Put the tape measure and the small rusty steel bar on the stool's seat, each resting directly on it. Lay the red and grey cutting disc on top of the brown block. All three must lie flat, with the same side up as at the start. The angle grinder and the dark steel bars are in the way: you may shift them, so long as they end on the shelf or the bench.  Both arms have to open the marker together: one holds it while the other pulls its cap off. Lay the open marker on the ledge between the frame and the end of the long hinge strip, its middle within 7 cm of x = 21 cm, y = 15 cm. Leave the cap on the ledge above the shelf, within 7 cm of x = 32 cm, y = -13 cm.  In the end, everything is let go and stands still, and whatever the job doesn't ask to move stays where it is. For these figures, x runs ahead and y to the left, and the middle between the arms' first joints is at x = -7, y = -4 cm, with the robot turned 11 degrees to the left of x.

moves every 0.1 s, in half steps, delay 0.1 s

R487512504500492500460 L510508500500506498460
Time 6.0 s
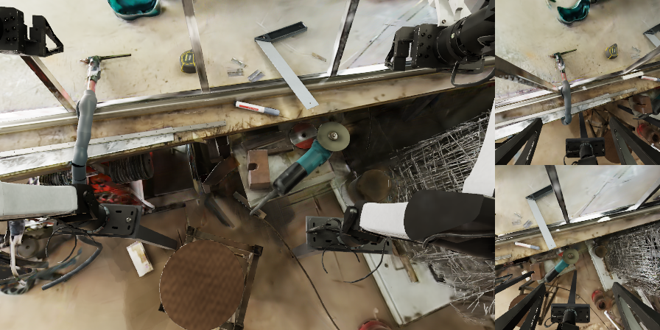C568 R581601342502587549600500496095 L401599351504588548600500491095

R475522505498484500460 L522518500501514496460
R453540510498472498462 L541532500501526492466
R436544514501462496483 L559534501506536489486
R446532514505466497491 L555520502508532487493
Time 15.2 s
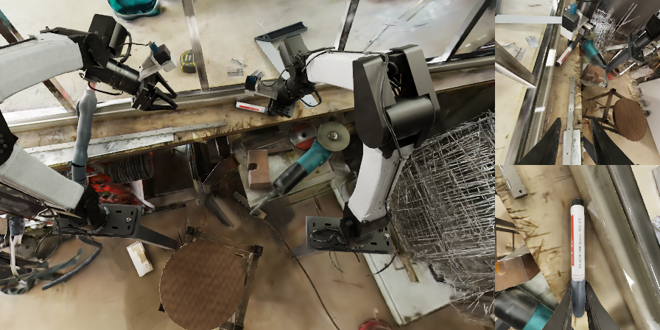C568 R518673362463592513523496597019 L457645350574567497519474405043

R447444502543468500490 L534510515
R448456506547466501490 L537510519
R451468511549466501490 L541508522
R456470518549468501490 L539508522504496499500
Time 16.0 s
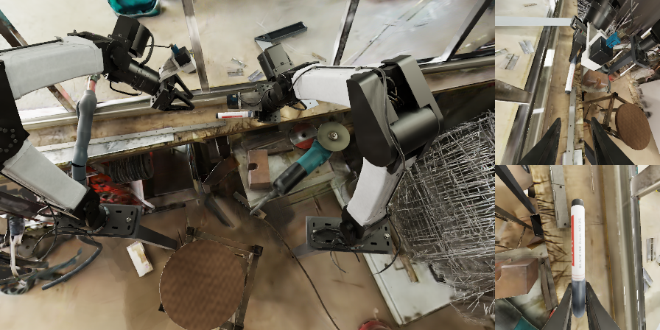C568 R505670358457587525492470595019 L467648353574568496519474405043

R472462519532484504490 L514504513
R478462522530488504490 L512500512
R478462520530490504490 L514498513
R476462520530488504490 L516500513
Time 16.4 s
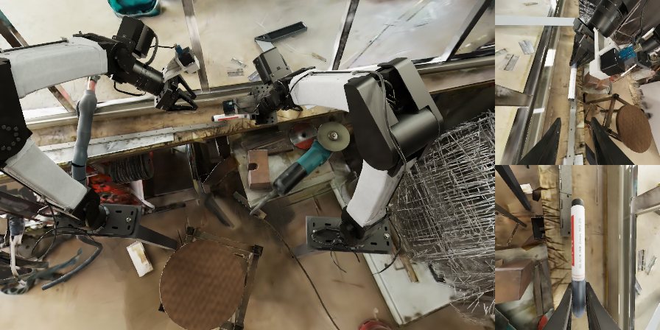C568 R502670358456585528485462591019 L468649353573568497520474406043

R478460518526490505490 L514500511
R484460521521494506490 L510500510
R490462521519498506490 L504498509
R492462519517500505490 L504496509
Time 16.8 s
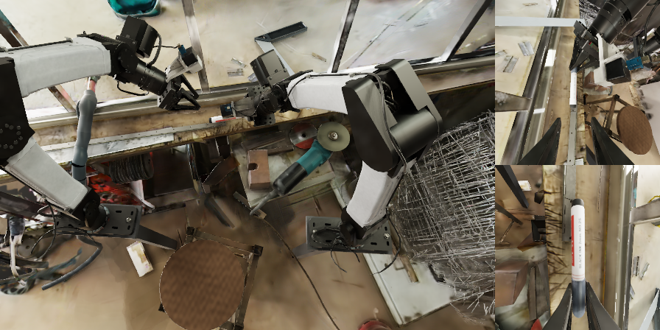C568 R501670358454584530481458589019 L469650354573568497520474406043

R493464517515500505490 L502496509
R493462517515500505490 L502496509
R493468517513502505490 L503498507
R496480511509502504490 L501498504
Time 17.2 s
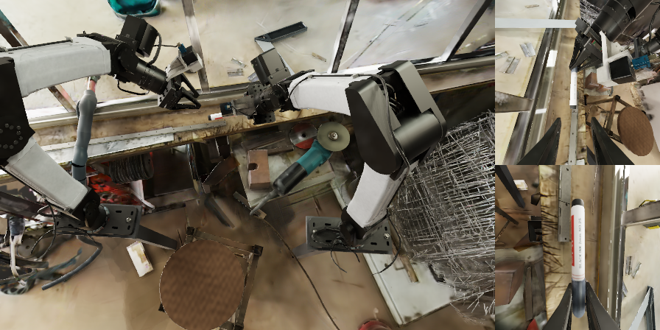C568 R500666360453581534482453586019 L470649354574568498520475405043

R499494504
hold
hold
hold
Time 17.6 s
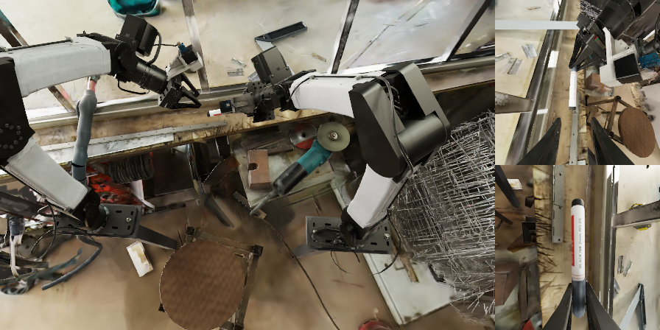C568 R500665361452580536482451586019 L470649355574567498521475405043

hold
L512518500498502500500
L524536502498504500500
L532550504500506500500
L532548504
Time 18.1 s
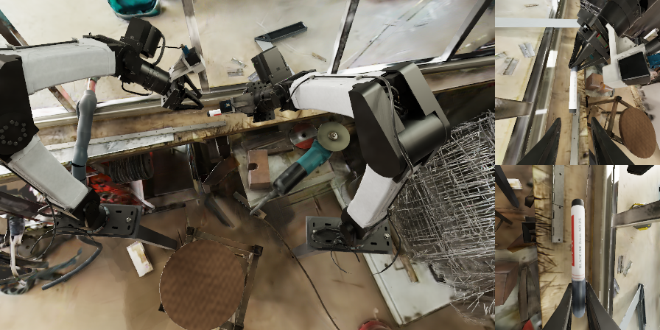C568 R500665361452580536482451586019 L473654355574568496519474405043

L526540505
L520534504502502498500
L514532499
L509532496
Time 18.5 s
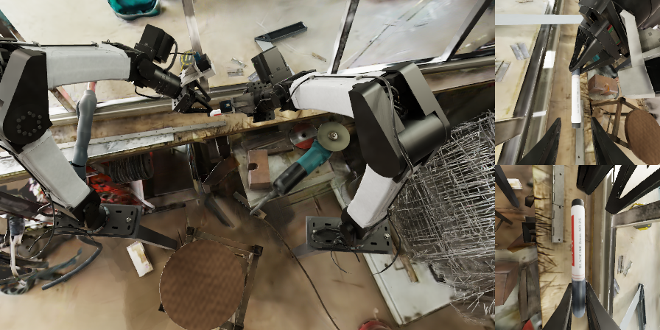C568 R500665361452580536482451586019 L477658357574567496517476404043

L505528493
L504528491
L502530488
L503534486
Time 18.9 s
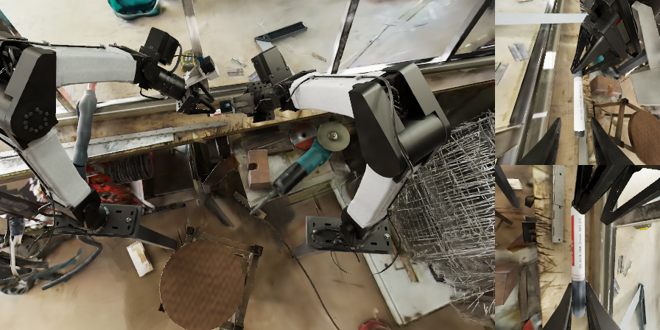C568 R500665361452580536482451586019 L479660357574567496517476404043

L501532486
L498526487
L494518489
L494516489
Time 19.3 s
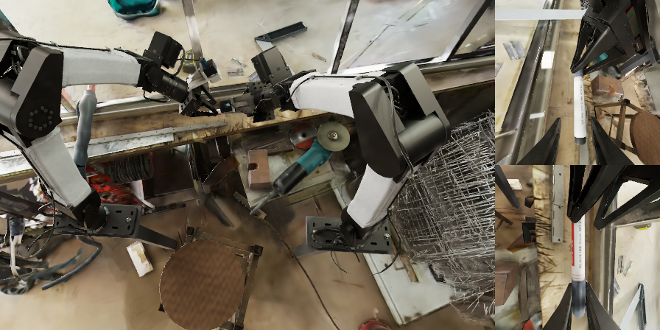C568 R500665361452580536483451586019 L480662357574567496517476404043

L492516486
L492516486
L494514489
L497508493
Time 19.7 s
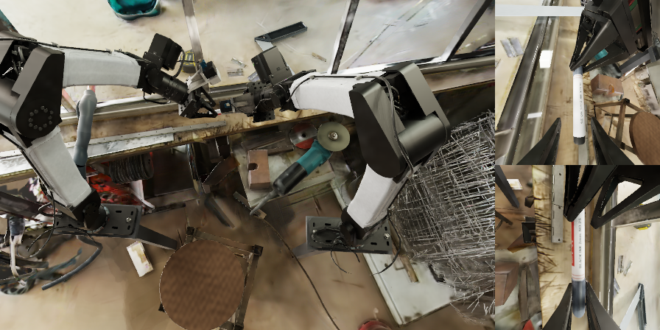C568 R500665361452580536483451586019 L479664356574567496517475405043

L498504498
hold
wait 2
L500500500500502500460
L500500500500502500460
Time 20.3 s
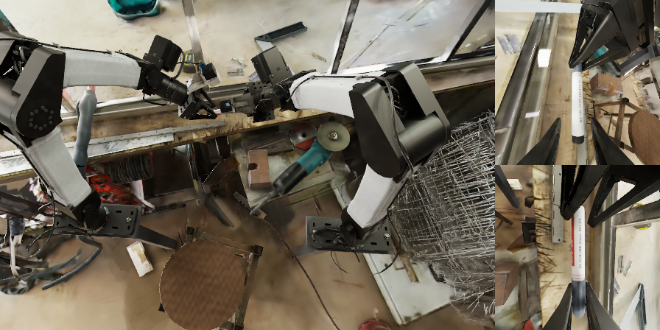C568 R500665361452580536483451586019 L479664356574567495517475405022

L500500500500500500479
L500498500500500500486
L500498500500500500486
L500498500500500500486
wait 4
R514500503501500496490 L484500497499502504490
R528500505501502494490 L467500494499502506490
R543500508501502492490 L453500489498502510490
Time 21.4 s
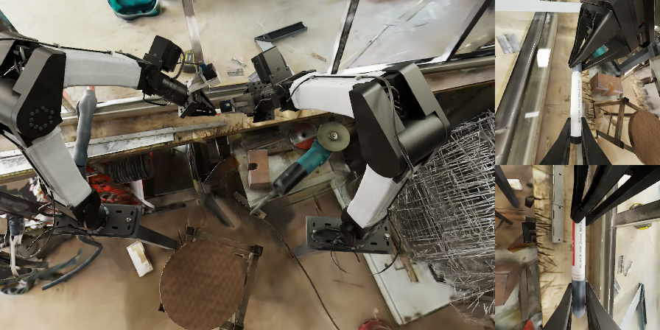C568 R500665360452580535483452586019 L479664355574567495516475404015

R555500512502504490490 L439498487496502511490
R570502519503506486490 L425500486497500516490
R585506522503508482490 L411506485497500518490
R605518524496512477490 L397516483504498521490
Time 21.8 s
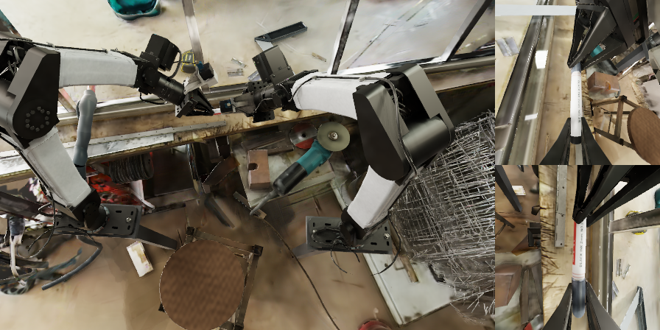C568 R498662360446577534482450584019 L477661355575565494512477403015

R623532525487516471490 L386528479510496524490
R638550524470518466490 L374544478520492526490
R644558525473522458490 L384550480513490529490
R644570523476524457490 L400554481503490529490
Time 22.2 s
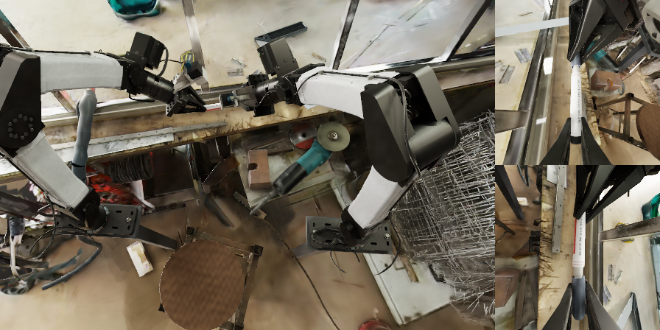C568 R508660364449580533485454588019 L463664354572569502517486403015

R571558493470506474490 L443524498520498514490
R524546482464494487490 L460504505538502505490
R522540492461496493490 L454502508544500502490
R520534490460496497490 L459492523547498499490
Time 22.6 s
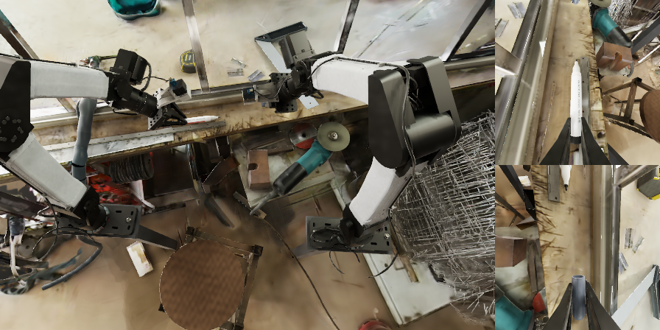C568 R516665365458587524485467593019 L455670350567574507519492402015

R521536484464496497490 L471488533543498498490
R518538481468496498490 L480490529535500496490
R514538480472496499490 L483490525529500497490
R511534484476496498490 L485488524527500497490
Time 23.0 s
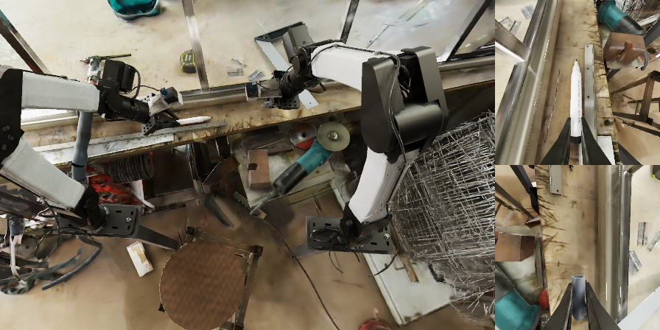C568 R518667364458590514484478596019 L451672351567572517520505402015

R510532488480498498490 L488492520521500496490
R510534492482498499490 L489496514517500495490
R510536492484498499490 L490500512513500496490
R509532494486498499490 L492498509511500496490
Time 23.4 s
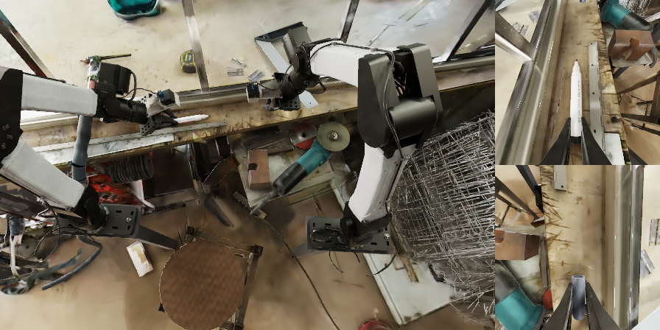C568 R519670364459591509484483597019 L450672353568570522520511403015

R507526495488498500490 L495498507507500497490
R505520495490498500490 L497498506
R505520497490498498490 L497498504
R505520495490498498490 L497498504
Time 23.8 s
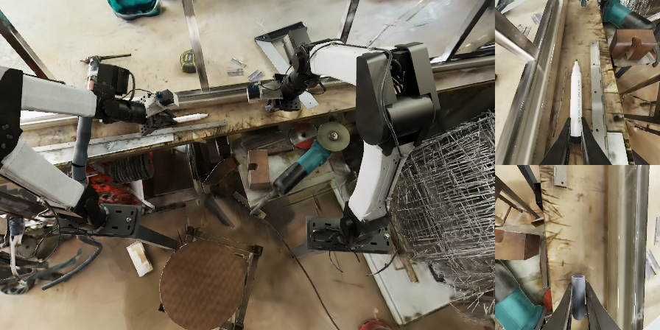C568 R519670364458591509484483597019 L449672353568570523520513403015

R505520495490498498490 L497498504
R505518495492498499490 L497498504
R505512495
R502504498
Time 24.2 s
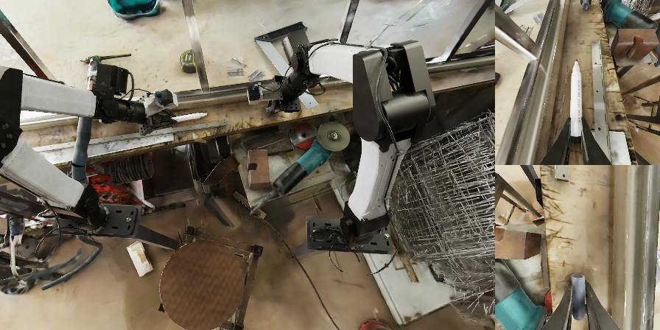C568 R520673363459591505483487598019 L449672354568569524521514403015

L502498498
L502498498
L502498498
hold
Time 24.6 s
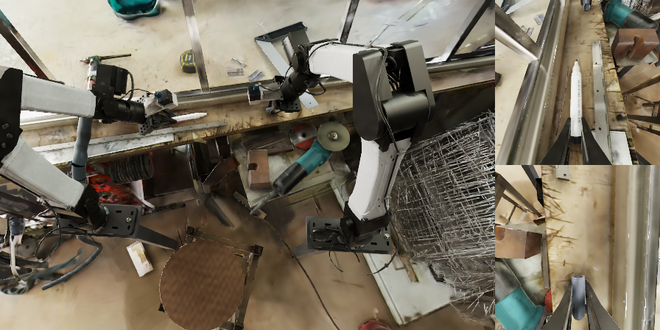C568 R520673363459591505483487598019 L449672354568569524520514403015

hold
hold
hold
R500502498500500500514 L500500500500500500518
R500502498500500500514 L500500500500500500518
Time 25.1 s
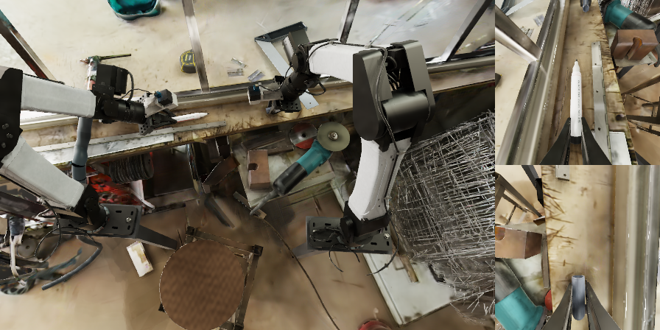C568 R520673363459591505483487598020 L449672354569569524520514403017

R500502498500500500512 L500500498500500500515
hold
hold
hold
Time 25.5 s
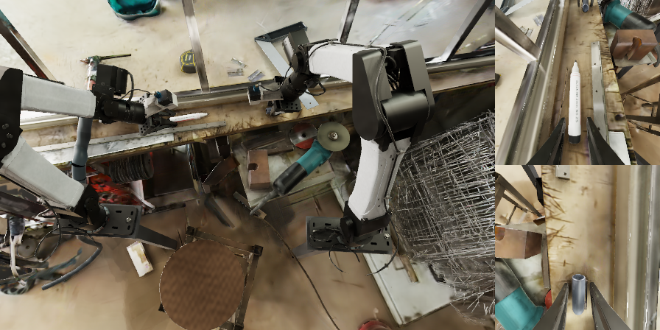C568 R520673363459591505483487598032 L449672353569569524520514403031

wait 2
R498494498 L490476498
R498488498 L478454496
R498480498 L469428500500498502500
R496472499 L466408506500496502500
R496464499 L468402508497494504500
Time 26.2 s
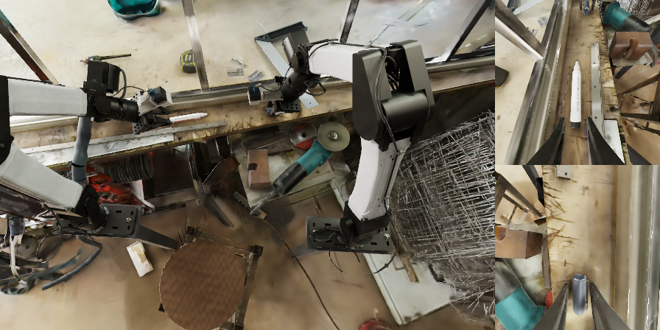C568 R520673363459591503483489598032 L445665354568569526522515404031

R493464505 L476434498493496503500
R498452500 L482450507485484505500
R503442494506500501500 L488460522478472510500
R514444480508502501500 L490458545475460514500
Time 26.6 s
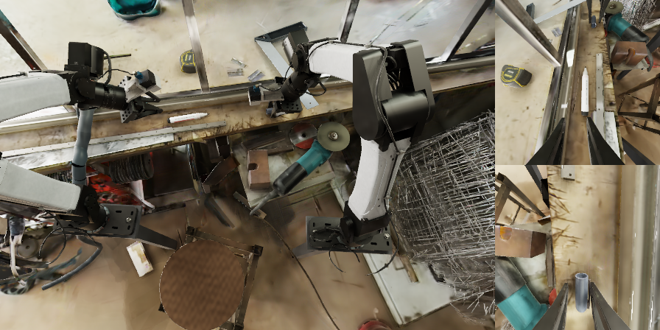C568 R520672361460592502483491598032 L442655356565571527528511405031

R524452470510500500500 L491462557476450518500
R534468458508500500500 L495478558472446519500
R538478460509500498500 L494492556470444521500
R539482465511500498500 L493498560470442521500
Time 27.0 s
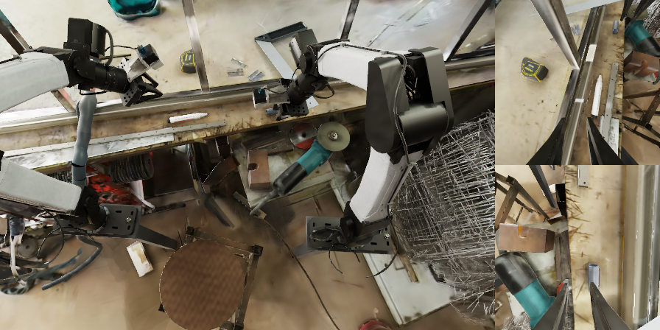C568 R525668354460592502483490598032 L443650365554578532546505411031

R537482468513500498500 L492494564472440521500
R536488470513500498500 L494494566474440520500
R536496472513500498500 L496496566476438520500
R529510477513500496500 L498502565476438518500
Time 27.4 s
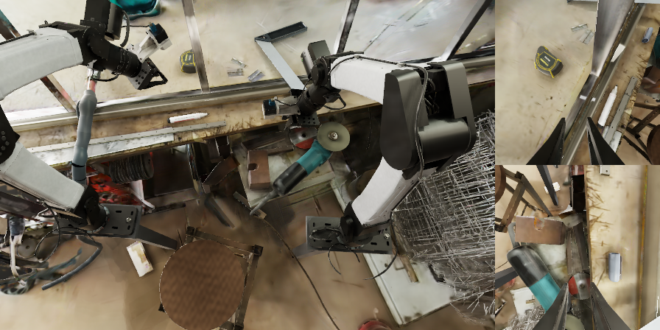C568 R531668347460592503484489598032 L445649376540585534566499425031

R524520482513498496500 L502504564478438518500
R516530491513498498500 L506508566481436517500
R514534501513500498500 L508510567481436515500
R511536506513500498500 L510512567483436515500
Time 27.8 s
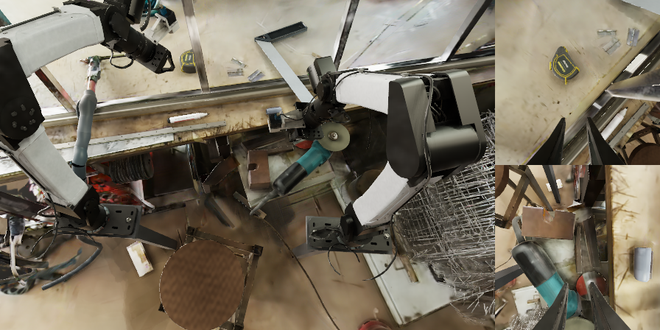C568 R533675341460592503483489598032 L448650387526591533584496445031

R506534511513500498500 L509514563485438514500
R504528511511500498500 L502510543488452512500
R504524511509500498500 L498508532490458512500
R504518511507500497500 L495506528492462513500
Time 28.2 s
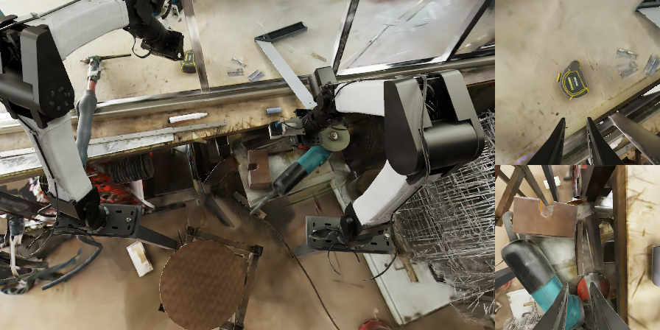C568 R534679341460591506483487598032 L452653395516594531594495466031

R504516509505500497500 L498504530493466513500
R505516505 L499506524494470511500
R506514503 L499506518494474511500
R506514501 L495504513494478511500
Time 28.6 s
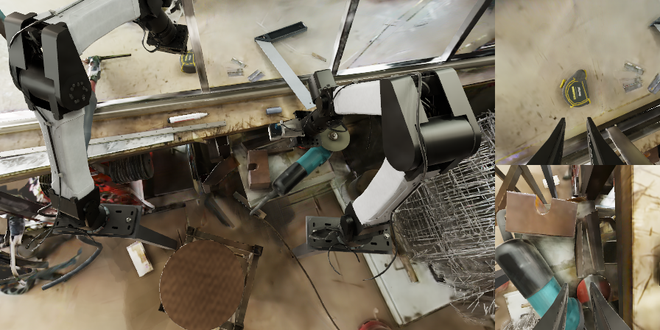C568 R534681341460591507483486598032 L454654400511595530598495479031

R506512501 L495502513496480511500
R506512501 L495504513496482511500
R506512501 L497504514496482511500
R506510501 L496504509498484512500
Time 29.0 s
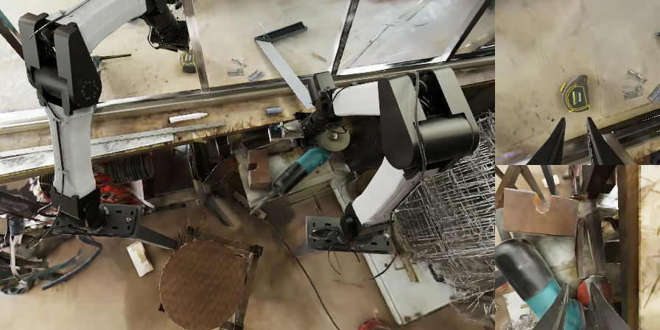C568 R534683341460591507483485597032 L455654403508595529599495486031

R506508501 L493502503498488512500
R506506501 L490502498500492512500
R506506503 L492498500500494510500
R506506501 L491498502502496511500
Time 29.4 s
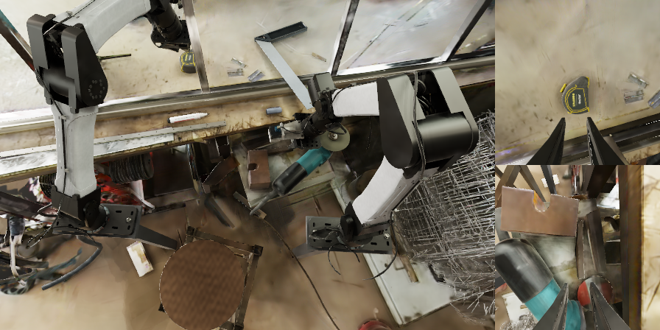C568 R534683341460591507483485597032 L455655403507596527599496489031

R506504501 L491498502502496511500
R506502501 L493500503502496509500
L495502503501498506500
L496502501
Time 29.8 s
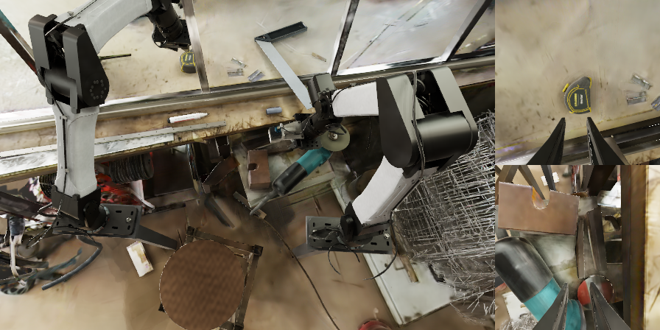C568 R534684341461592507483485597032 L454654404503596528600500490031

hold
hold
hold
hold
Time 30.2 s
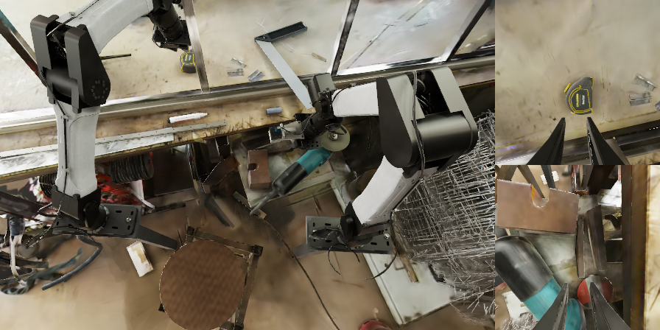C568 R535684341461592507483485597032 L454655404501596528600501491031

R487516502504500501500 L502498500500500498540
R475534503506498501500 L502498500500500498540
R460558505506498501500 L504518509500506498526
R451568511506498501500 L505536517500510498506
